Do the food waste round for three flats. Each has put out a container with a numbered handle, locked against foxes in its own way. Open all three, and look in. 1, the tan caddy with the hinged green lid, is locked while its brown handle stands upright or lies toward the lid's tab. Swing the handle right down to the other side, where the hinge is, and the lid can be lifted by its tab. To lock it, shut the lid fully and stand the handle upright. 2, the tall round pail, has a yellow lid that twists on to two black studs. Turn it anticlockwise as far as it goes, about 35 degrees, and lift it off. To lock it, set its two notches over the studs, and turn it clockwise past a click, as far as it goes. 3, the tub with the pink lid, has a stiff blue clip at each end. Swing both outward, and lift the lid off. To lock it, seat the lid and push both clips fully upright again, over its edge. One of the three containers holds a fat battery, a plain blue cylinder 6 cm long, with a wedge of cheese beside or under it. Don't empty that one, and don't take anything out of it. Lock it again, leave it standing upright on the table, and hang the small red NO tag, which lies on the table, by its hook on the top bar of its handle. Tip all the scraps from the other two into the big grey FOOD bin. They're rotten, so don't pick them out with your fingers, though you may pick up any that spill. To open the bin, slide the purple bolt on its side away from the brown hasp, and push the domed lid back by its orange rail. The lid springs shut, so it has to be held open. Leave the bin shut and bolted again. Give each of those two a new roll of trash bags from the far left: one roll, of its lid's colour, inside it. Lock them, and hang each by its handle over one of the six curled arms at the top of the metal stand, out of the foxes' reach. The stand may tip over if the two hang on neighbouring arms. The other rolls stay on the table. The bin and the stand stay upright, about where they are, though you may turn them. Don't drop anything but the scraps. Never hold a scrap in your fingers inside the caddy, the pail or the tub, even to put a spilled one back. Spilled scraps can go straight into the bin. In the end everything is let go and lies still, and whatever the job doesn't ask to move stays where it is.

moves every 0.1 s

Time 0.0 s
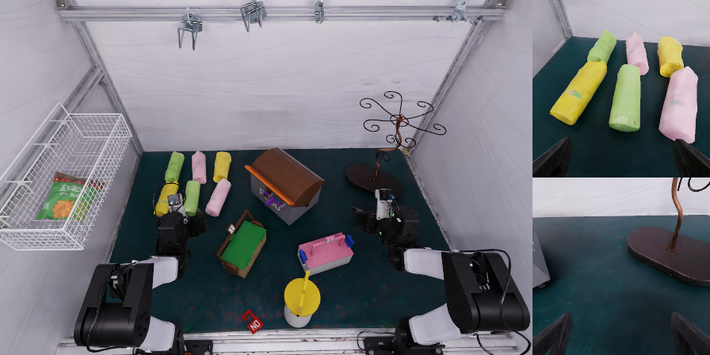C549 R586698387486540591599507512093 L432696381485540591599501516092

L505505495492502498500
L510510489485505496500
L515504487482506495495
L518493487483506494495
L522486483483505493493
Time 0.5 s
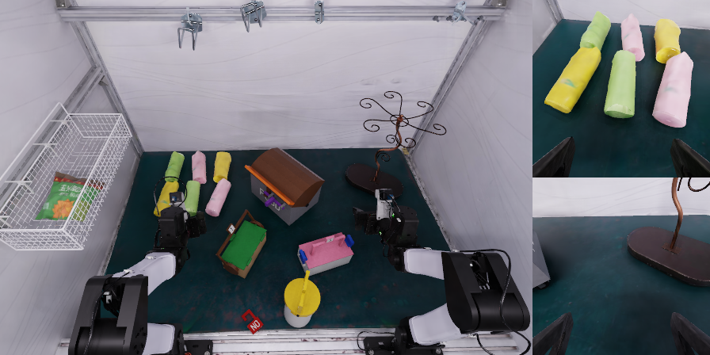C549 R586698387486540591599507512093 L434695378490552585599499513087

L526485478482504492495
L529483472482503492492
L530481468482502492494
L531478462482499493491
L530476459483497495494
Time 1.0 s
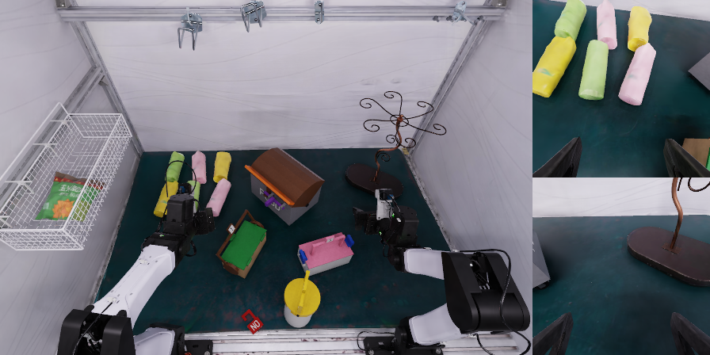C549 R586698387486540591599507512093 L448684371500565576599491507074

L530473455484495497490
L527471453486493499493
L526470453489492501489
L524468454493491503492
L523469458497491504489
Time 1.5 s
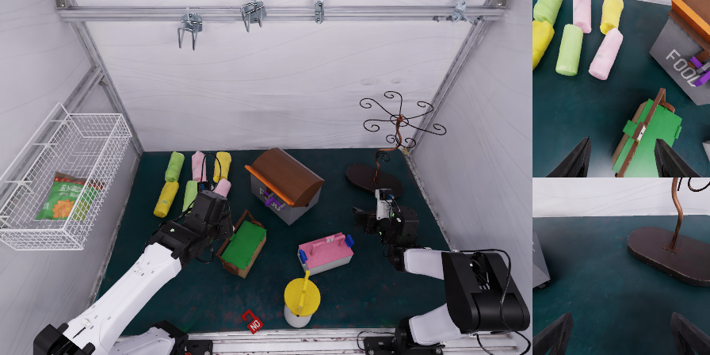C549 R586698387486540591599507512093 L466670357504572569599489506057

L521469462500491505493
L517472468503492505490
L515476473504492505494
L508483480504493505500
L510483482506494504493
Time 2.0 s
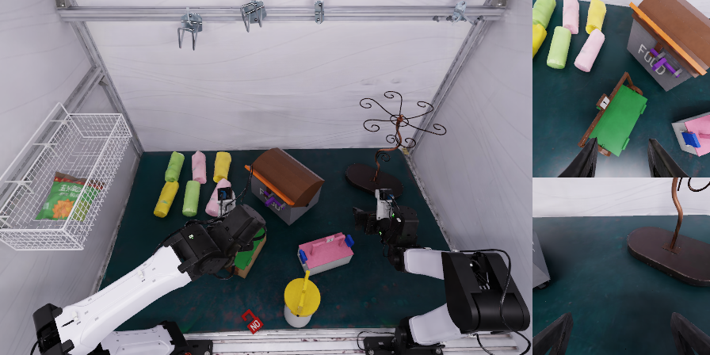C549 R586698387486540591599507512093 L480661346504570571599490504046

L513482482508496503493
L516481482509497503500
L518482482509498502494
L519483481510498502494
L520483480511499502500
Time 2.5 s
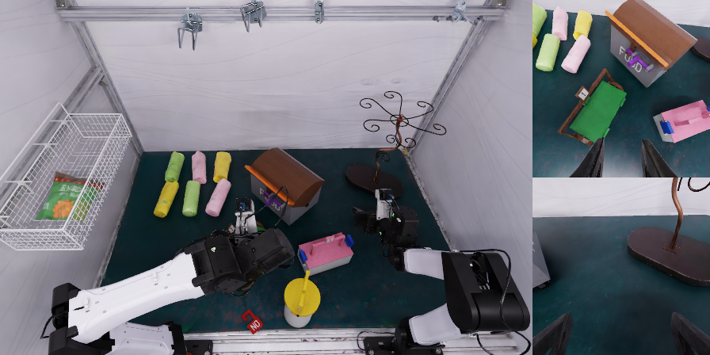C549 R586698387486540591599507512093 L493655336508563577599489499035

L521485478511501502500
L521487478511501501500
L521489477511502501500
L513490484509500501500
L513493483508501502500
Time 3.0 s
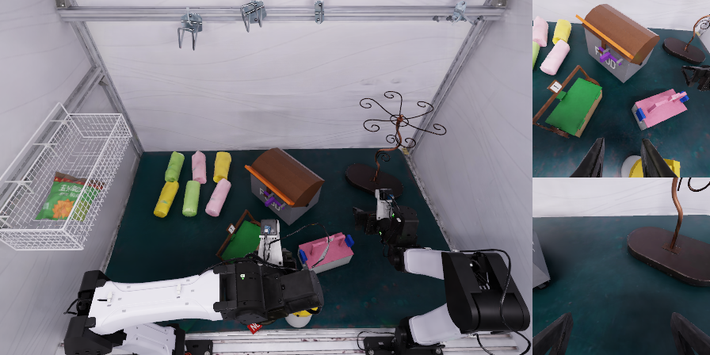C549 R586698387486540591599507512093 L505653326515556581599488490035

L515494480508503502500
L520496475509505503500
L514497481508504503500
L511500483507503504500
L508501484506503505500
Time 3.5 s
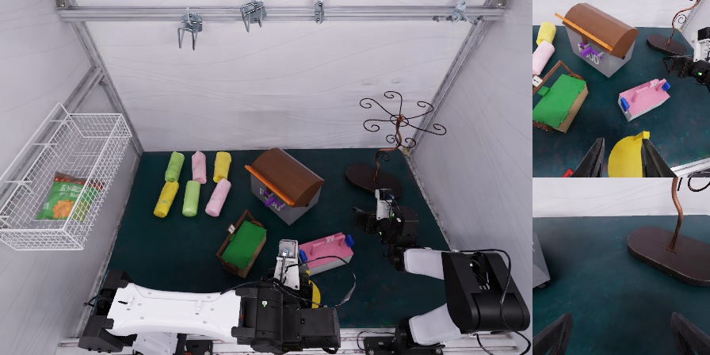C549 R586698387486540590599507512093 L515655316522552582598489481035

L509502483505504505500
L508502484505504506500
L504500489505503505500
L501497495505501504500
L499497496505501504500
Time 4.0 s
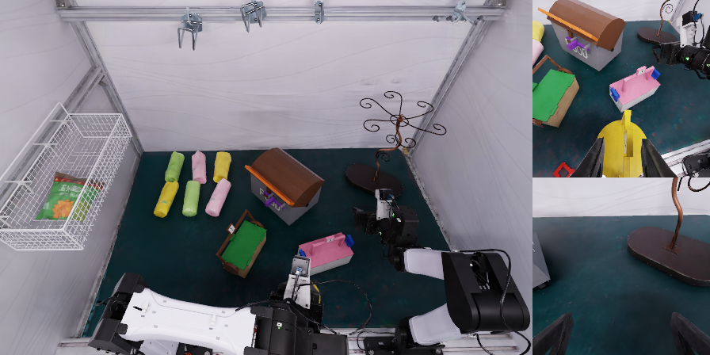C549 R586698387486540590599507512093 L520658309526552581596492475035

L499498497505501505500
L499498496505502505500
L499499496505502506500
L499499497505501505500
L500500497505501506500
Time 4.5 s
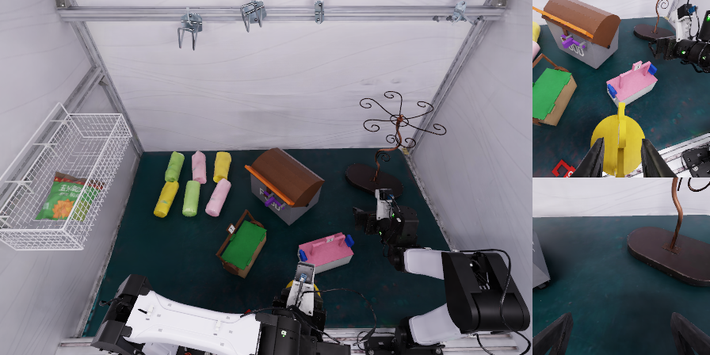C549 R586698387486540590599507512093 L521660306527552581596494472034

L499498498505501505500
L497496500505500504500
L495494502505500503500
L495493503505500503500
L495493503505500503500
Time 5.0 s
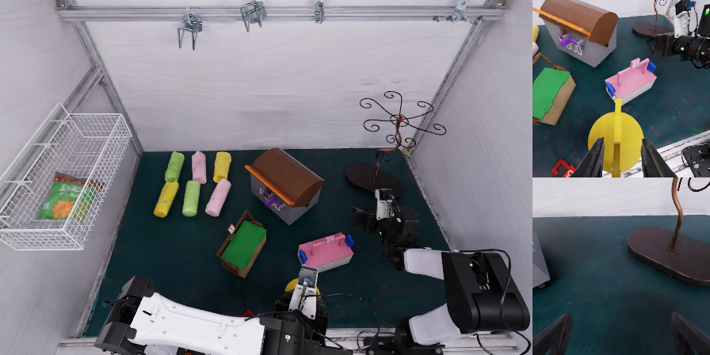C549 R586698387486540590599507512093 L522661305527552581596495471034

L495494503505500503500
L495494502504500503500
L496496502503500503500
L497497501
hold
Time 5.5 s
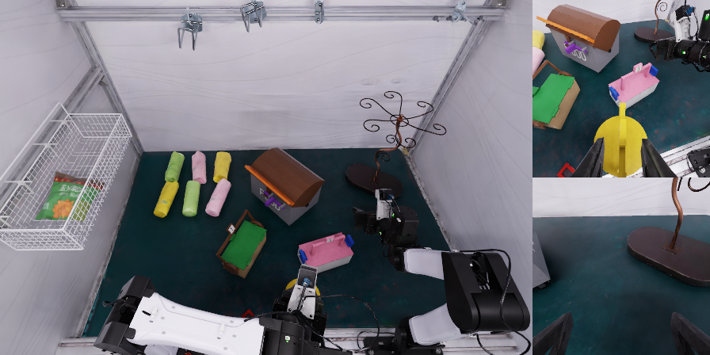C549 R586698387486540590599507512093 L521659306526550583596498471034

hold
hold
hold
hold
R488491496501493503500 L503501495499500498500
R476482493501485506500 L504501490499501497500
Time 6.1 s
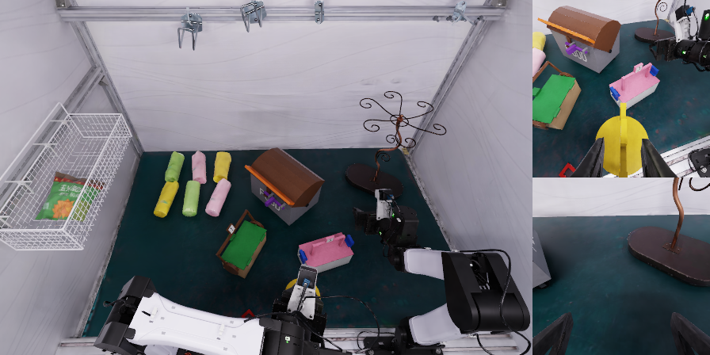C549 R585697386484541590599508514093 L521659305526550583596499470034

R468470490505481507500 L508504496500501497495
R464461491508480507500 L511508505500501497495
R470464494508483505500 L511509510
R468466492508483505500 L509512514
R465466490509482505500 L507513515
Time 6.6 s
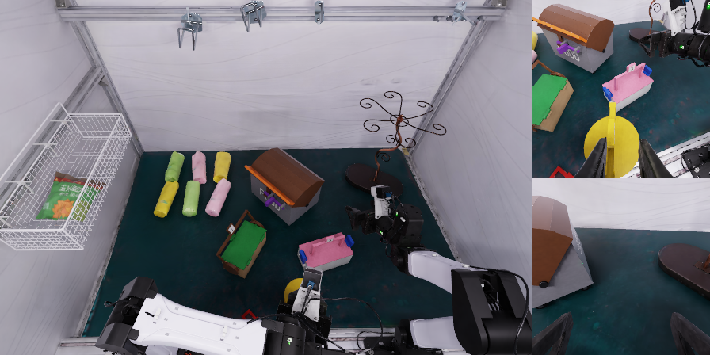C549 R574687383464532588593513533093 L524660306529548583595497469030

R467467490509484504500 L505512513
R464465489511484504500 L500515512498500501492
R463464488512484504500 L496516512497499501492
R466465489513485504500 L495513510497499501500
R465465487514485505500 L497508506497499499500
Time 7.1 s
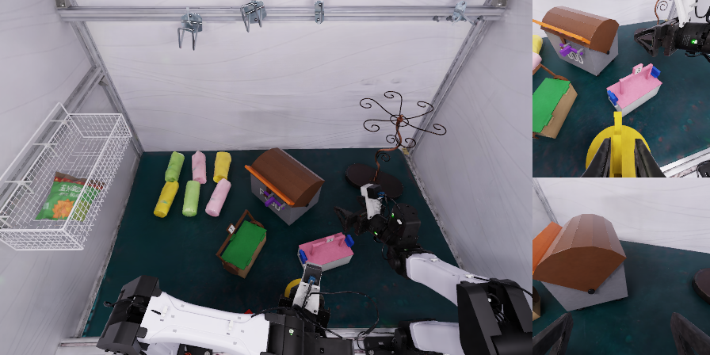C549 R561678379447522582585512551093 L524665310525547584596501470023

R464466485514485505500 L498504503497500498500
R465469484513486505500 L498504502497500498500
R464472481513486505500 L498504502497500498500
R463474479513486505500 L497504502497500498500
R465477479513487505500 L497504502497500498500
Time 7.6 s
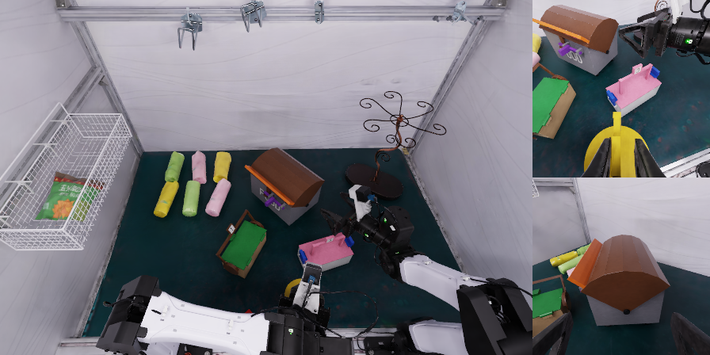C549 R548671374434509574575508566093 L524665311526547584596500470023

R465479477513487506500 L498502502497500499500
R465481476512487506500
R465485476510487506500
R465486474510487506500 L500500500499500499477
R466488472510487506500 L500499500500500499477
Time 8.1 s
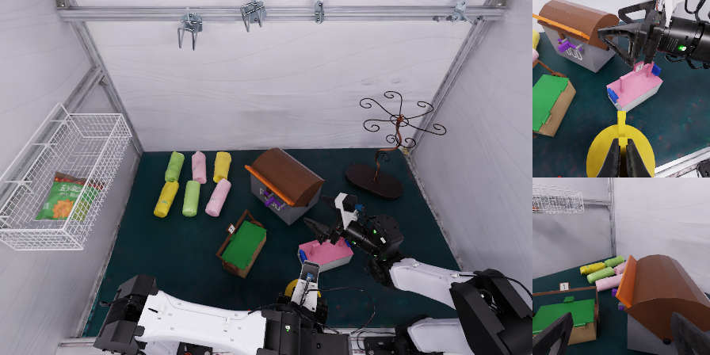C549 R533665365421496562562502579093 L523666311526549583596500470007

R471491475508489505500 L500499500500500500493
R473492474507489505500 L500499500500500500494
R472493473507489505500 L500499500500500499494
R474501474503489503500
R478508478500491501500
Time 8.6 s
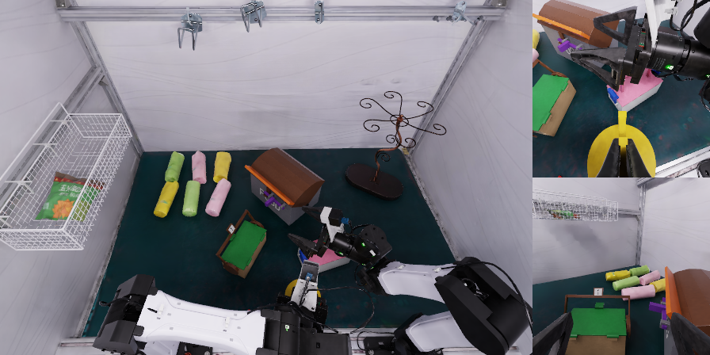C549 R519665354412489546546498589093 L523666311526550583595500470007

R488507488499495501500 L495488500500500503494
R495504494 L491476501500501506494
R499501498 L485466503497503508494
L479460507496504508494
L469460511495505508494
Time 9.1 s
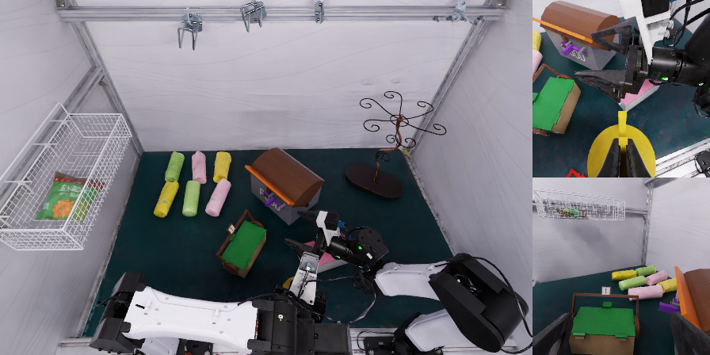C549 R517666352410489543543498590093 L520658312526555579595502468007

L464461512494507508494
L463464511494508508494
L464466510493509507494
L465468508493510507494
L467470507493511506494
